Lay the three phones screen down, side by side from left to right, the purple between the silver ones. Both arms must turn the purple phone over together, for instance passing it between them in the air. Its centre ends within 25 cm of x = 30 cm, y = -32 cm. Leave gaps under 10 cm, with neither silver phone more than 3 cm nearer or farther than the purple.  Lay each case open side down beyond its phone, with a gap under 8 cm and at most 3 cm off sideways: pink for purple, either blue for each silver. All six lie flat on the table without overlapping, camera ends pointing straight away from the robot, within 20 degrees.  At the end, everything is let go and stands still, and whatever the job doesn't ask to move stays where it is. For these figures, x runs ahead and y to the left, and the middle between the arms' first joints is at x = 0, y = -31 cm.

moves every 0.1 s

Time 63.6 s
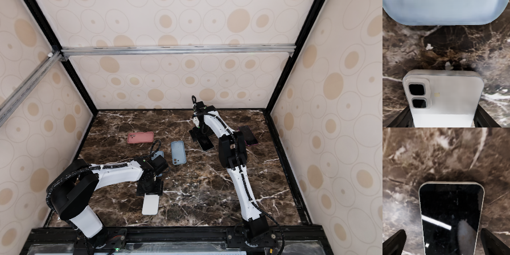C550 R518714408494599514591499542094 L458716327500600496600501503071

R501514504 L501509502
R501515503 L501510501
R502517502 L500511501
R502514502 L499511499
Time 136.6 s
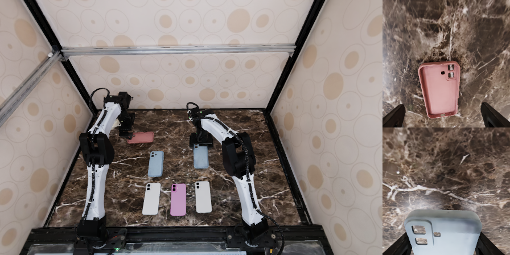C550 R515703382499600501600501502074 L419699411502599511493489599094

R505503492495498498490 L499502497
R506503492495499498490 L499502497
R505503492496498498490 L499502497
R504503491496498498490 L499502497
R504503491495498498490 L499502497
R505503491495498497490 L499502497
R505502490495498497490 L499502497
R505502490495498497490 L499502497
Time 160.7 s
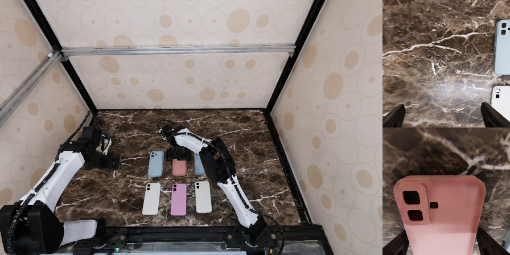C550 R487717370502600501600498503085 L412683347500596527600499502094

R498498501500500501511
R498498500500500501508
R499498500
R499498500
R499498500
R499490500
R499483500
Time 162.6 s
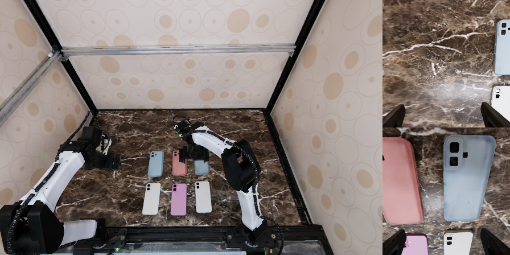C550 R509700362504600503600496502094 L412683347500596527600499502095

R529474503510499504500
R530477501510498503500
R538480496509498502500
R531480500508499502500
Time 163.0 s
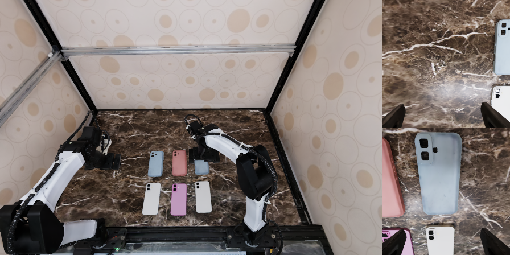C550 R520696359503600508600497502094 L412683347500596527600499502095

R530479501509499503500
R531480499509498502500
R539481495509498502500
R531480498508498502500
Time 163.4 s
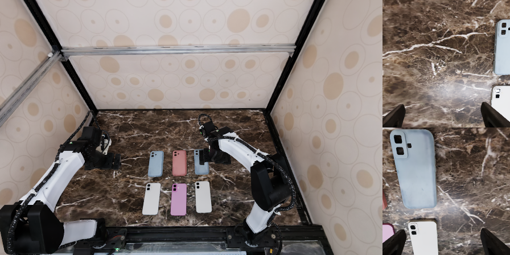C550 R531693356503599512600497501094 L412683347500596527600499502095

R531480499509498502500
R532482498508497501500
R539483494508498501500
R531483497507498501500
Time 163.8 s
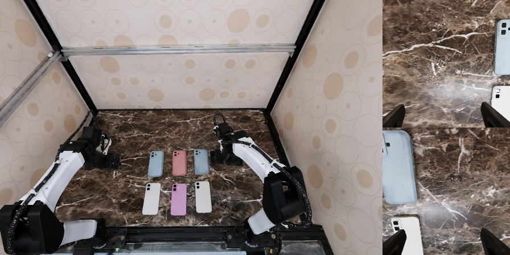C550 R543690354502599517600497500094 L412683347500596527600499502095

R530483497508497501500
R528485497507496501500
R529486495506497501500
R524485497507497502500
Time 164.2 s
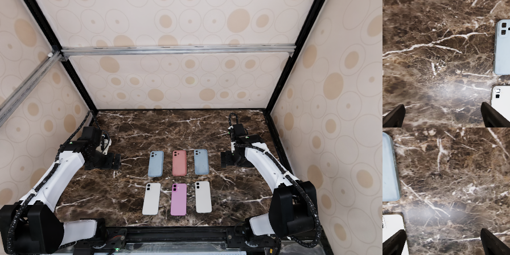C550 R554688352504598521600496500094 L412683347500596527600499502095

R518486498506496502500
R514489498505496502500
R510489500504496502500
R507490500504497502500
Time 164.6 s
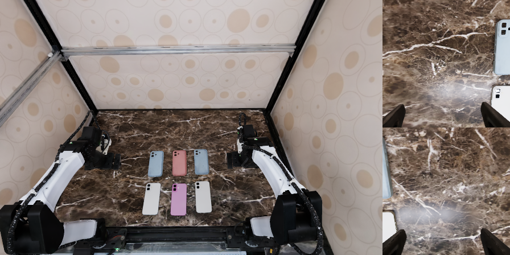C550 R559687351503597524600496501094 L412683347500596527600499502095

R506490499504497502500
R506491499504498502500
R507490499504498502500
R506491499504498502500
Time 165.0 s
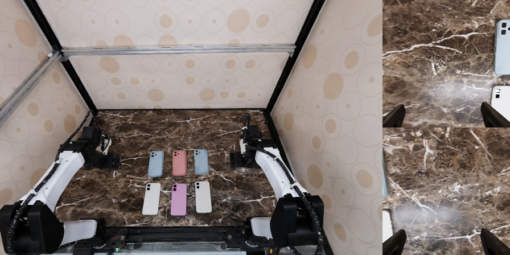C550 R562686350503597525600496502094 L412683347500596527600499502095

R504491500504498502500
R501492500503498502500
R499492501503499503500
R498492502503499503500
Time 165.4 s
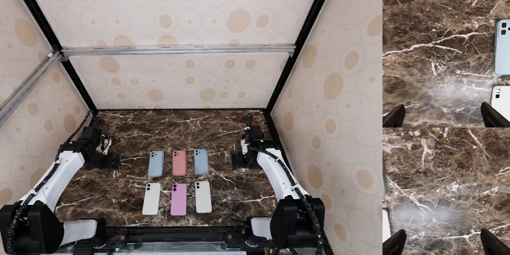C550 R563686349503597525600496502094 L412683347500596527600499502095

R498492502503499502500
R498492502503499502500
R498492502503499502500
R498492502503499502500
R498492502503499502500
R498492502503500502500
R498493502503500502500
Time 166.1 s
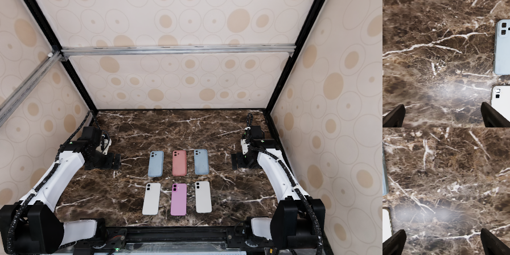C550 R563685349502597526600497503094 L412683347500596527600499502095

R499494502
R499495502
R499495502
R499495502
R499495502
R499495502
R499495502
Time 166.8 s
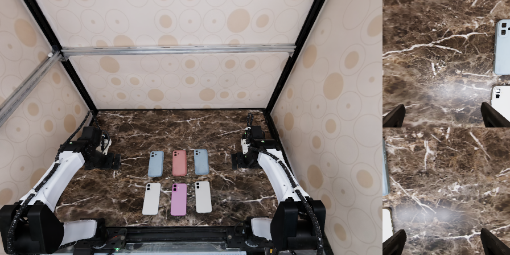C550 R563685349501596526600498503094 L412683347500596527600499502095

R500496502
R500496502
R500497502
R500498502
R500498502
R500498502
R500498502
R500498502
R500498502
R500498502
R500498502
R500498502
R500498502
R500498502
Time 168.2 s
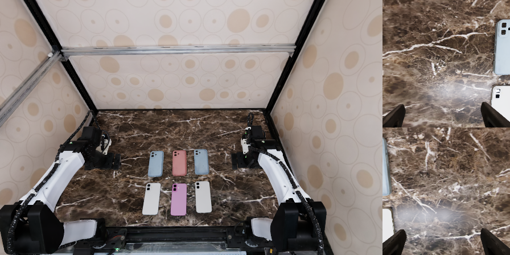C550 R563684349501596527600498503094 L412683347500596527600499502095

R500498502
hold
hold
hold
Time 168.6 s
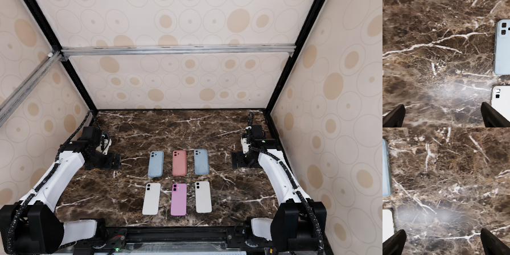C550 R563684350501596528600498503094 L412683347500596527600499502095

done
